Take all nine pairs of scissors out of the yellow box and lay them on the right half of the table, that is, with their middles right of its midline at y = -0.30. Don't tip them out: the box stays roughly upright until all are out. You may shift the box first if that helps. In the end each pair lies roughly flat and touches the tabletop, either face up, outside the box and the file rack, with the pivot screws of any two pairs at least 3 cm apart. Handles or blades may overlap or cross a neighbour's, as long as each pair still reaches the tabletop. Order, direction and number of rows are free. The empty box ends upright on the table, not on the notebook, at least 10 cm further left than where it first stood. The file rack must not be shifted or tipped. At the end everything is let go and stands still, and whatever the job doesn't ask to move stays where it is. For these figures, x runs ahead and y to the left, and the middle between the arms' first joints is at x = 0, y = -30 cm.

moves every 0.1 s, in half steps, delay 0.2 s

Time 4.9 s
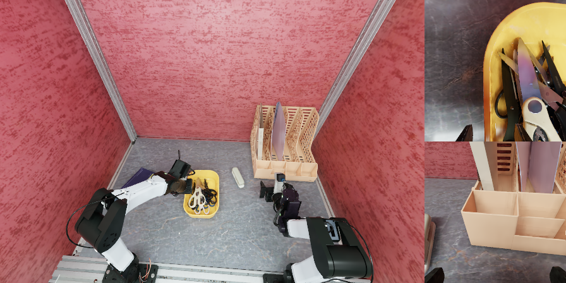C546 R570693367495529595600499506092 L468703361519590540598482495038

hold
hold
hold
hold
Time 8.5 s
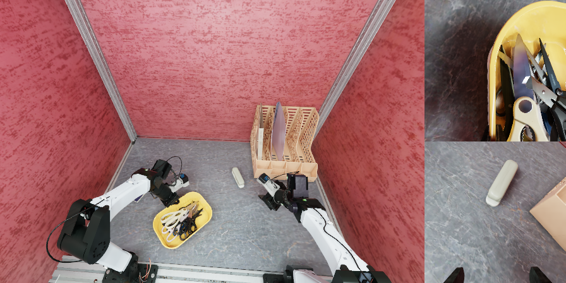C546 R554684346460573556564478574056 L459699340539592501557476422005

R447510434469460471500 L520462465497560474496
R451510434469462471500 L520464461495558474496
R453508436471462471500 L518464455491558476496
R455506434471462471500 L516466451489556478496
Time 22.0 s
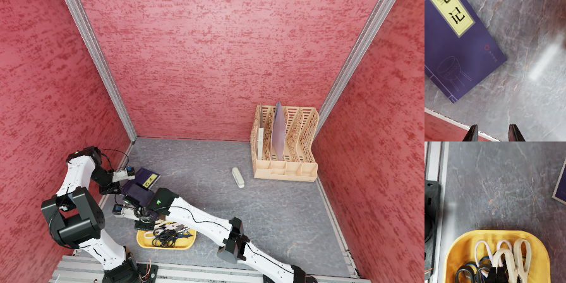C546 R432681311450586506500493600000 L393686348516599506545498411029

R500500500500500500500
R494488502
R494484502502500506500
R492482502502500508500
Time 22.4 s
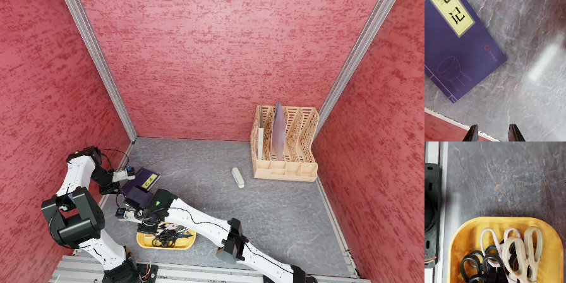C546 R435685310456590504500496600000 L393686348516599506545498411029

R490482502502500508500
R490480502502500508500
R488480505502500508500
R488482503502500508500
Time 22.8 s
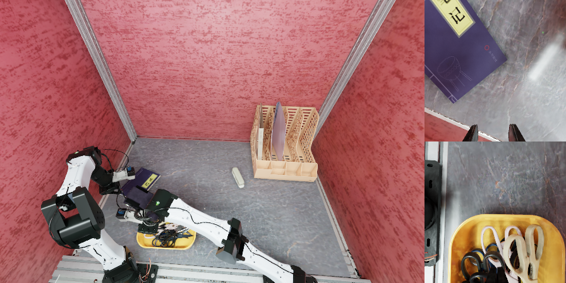C546 R435685310456590504500496600000 L393686348516599506545498411029

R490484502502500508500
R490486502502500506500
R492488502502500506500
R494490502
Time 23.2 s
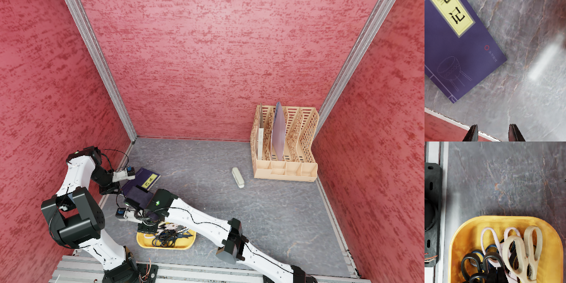C546 R434684310455589504500495600000 L393686348516599506545498411029

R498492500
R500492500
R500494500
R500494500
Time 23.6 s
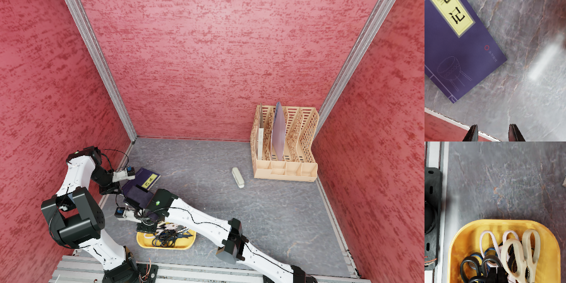C546 R434683311454588504500495600000 L393686348516599506545498411029

R500496500
R502496500
R523502515500486496520
R523502513500486498520
R520502505498486498514
R518502503498492498500
R514504495498492498500
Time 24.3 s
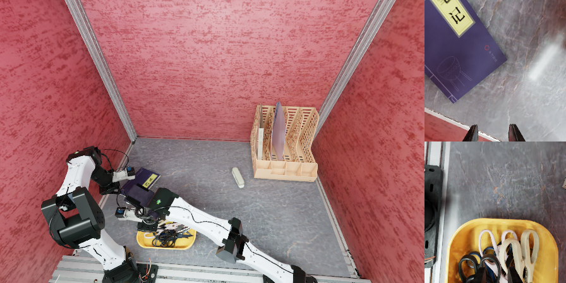C546 R435683312453588503497495600019 L393686348516599506545498411029

R512520491498494494500
R518546491493494484500
R518550491493494482500
R514542495493494486500
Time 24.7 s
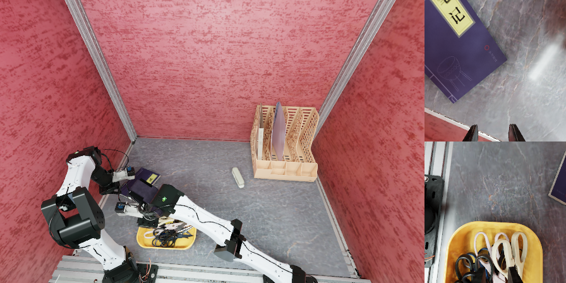C546 R435678313449586505497492600019 L393686348516599506545498411029

R510528494496496492500
R506520496496496494500
R502512498
hold
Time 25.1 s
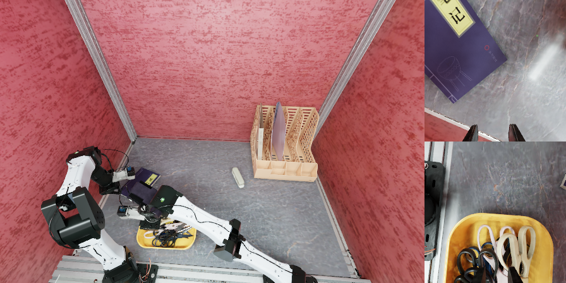C546 R436683312454589501494495600019 L393686348516599506545498411029

R498494502
R496484502502502506500
R496482504502502506500
R496484504502502506500
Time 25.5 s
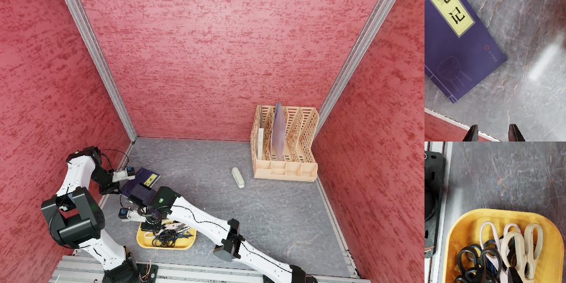C546 R437684311455589500493496600019 L393686348516599506545498411029

hold
hold
hold
hold
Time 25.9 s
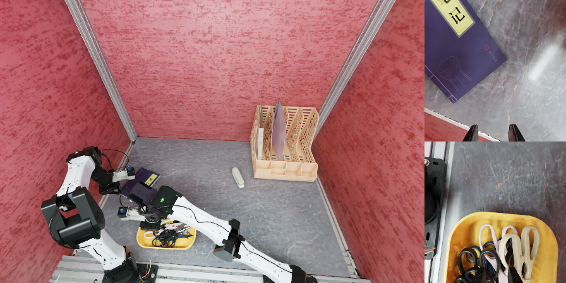C546 R436683311453588501493495600019 L393686348516599506545498411029

R502506500
R502506500
R502506500
R500506502
R500504504
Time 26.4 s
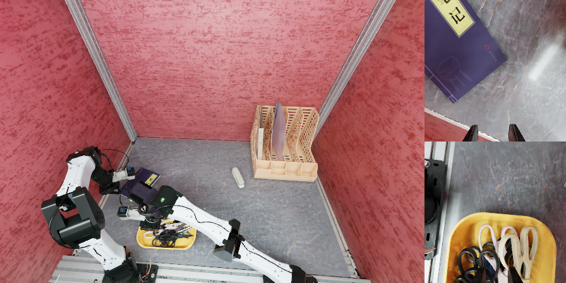C546 R436683312453588501493495600019 L393686348516599506545498411029

R498502506500498500500
R498502510500496500500
R499502512502494500500
R499486512502492506500
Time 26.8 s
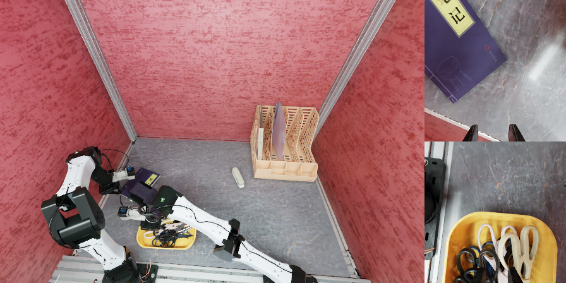C546 R437686312456590500493497600019 L393686348516599506545498411029

R496464510505488512500
R500464508505486514500
R510478504505486512500
R520496499502486508500
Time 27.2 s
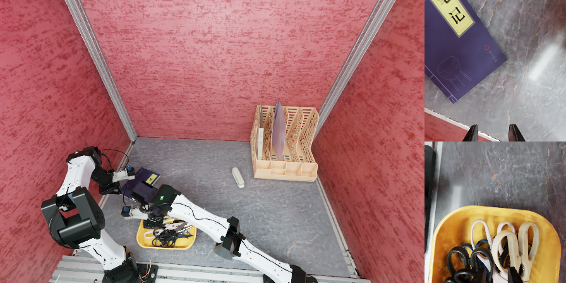C546 R437687315456590500492496600019 L393686348516599506545498411029

R530522493500486502500
R534530488500486502500
R533526487500488506500
R533520485502490510500
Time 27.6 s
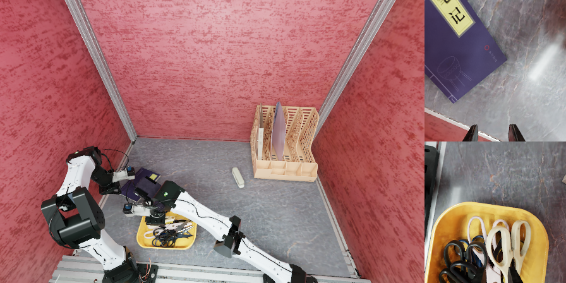C546 R439686316456590498487496599019 L393686348516599506545498411029

R531516485503490512500
R531516487503492512500
R532516489503494512500
R532516491503496512500
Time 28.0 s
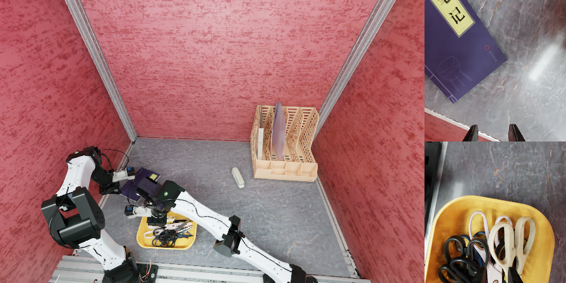C546 R440687316457590496484497599019 L393686348516599506545498411029

R532516493503498512500
R532516495503498512500
R532516495503498512500
R532516495503498512500
R532516495503498512500
R532516495503498512500
R532516495503498512500
R532516495503498512500
R532516495503498512500
R532516495503498512500
R532516495503498512500
R532516495503498512500
R532516495503498512500
R532516495503498512500
R532516495505498512500
R532516495505498512500
R532516495505498512500
R532516495505498512500
R532516495505498512500
R532516495505498512500
R532518495505498512500
R532518495505498512500
R532518495505498512500
R492494504500500500500
R486490507
R486484507
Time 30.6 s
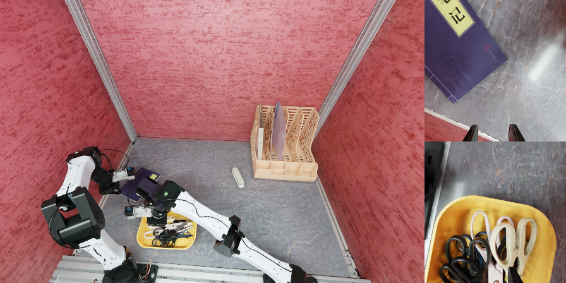C546 R440688315458591495483498599019 L393686348516599506545498411029

R476458509507500514500
R490462504505500512500
R506474498502500508500
R514488493502500506500
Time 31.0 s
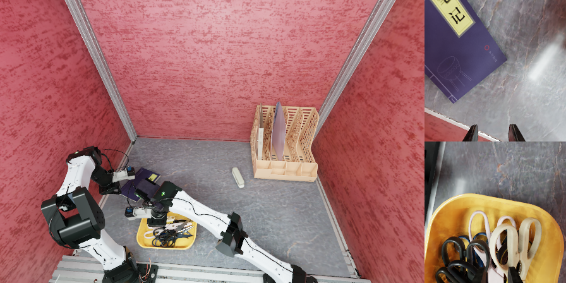C546 R439689316459591494483498599019 L393686348516599506545498411029

R516502493502498510500
R506496498507498518500
R478482509511496530500
R474488511509496528500
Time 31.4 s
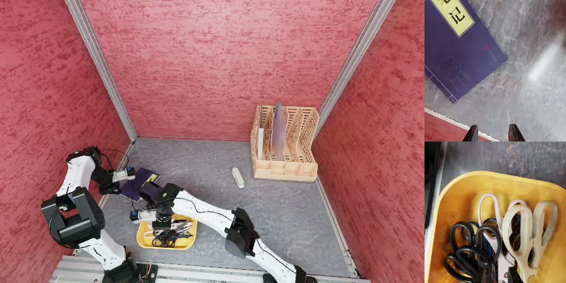C546 R446692313461592493483500599019 L393686348516599506545498411029

R484496507507496520500
R486492507505498514500
R488486505505498512500
R490482504502498510500
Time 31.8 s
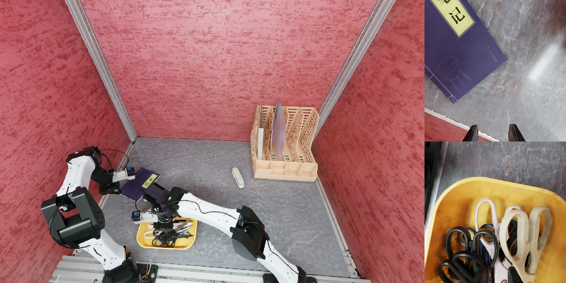C546 R445694313455589495483497598019 L393686348516599506545498411029

R496484502502498506500
R498486500
R498486500
R498488500
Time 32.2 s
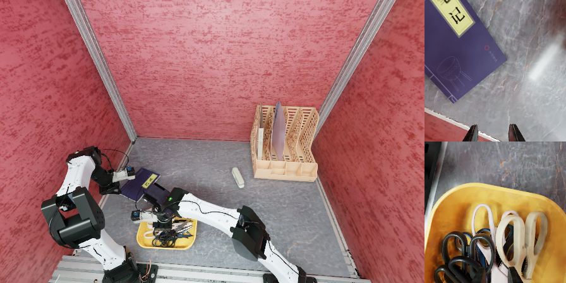C546 R443693314453588496483495598019 L393686348516599506545498411029

R500490500
R500494500
hold
hold
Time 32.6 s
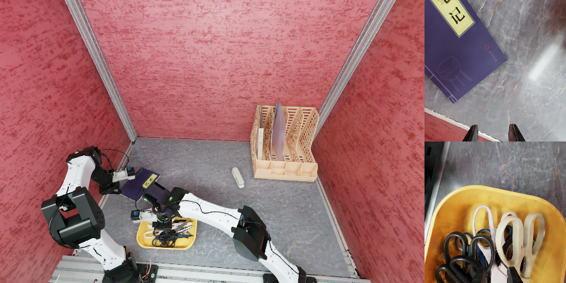C546 R443691314452587497482494598019 L393686348516599506545498411029

R502506500
R502506500
R502506500
R502506498
R500506500
R500504500
hold
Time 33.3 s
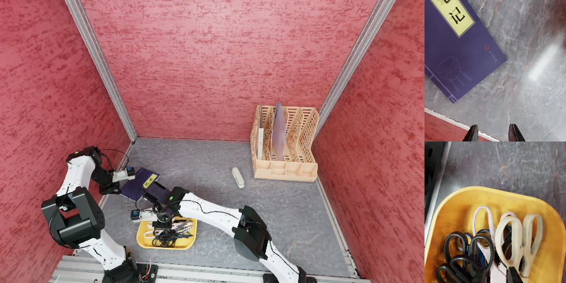C546 R443691314452587496482494598019 L393686348516599506545498411029

hold
R492518502
R484532505496500498500
R480536503
R476542499
R480546497
R482542495
R484532499
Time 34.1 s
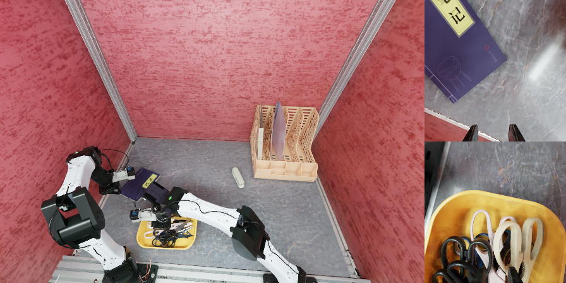C546 R442693314451587496482495598019 L393686348516599506545498411029

R486524499
R488522499
R488524499
R490526496
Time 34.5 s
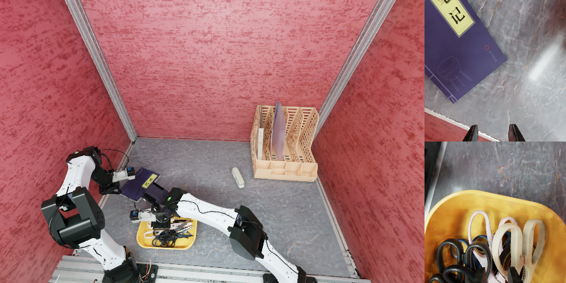C546 R441694315451587496482495598019 L393686348516599506545498411029

R490526496
R492524496
R494516496
R496504496
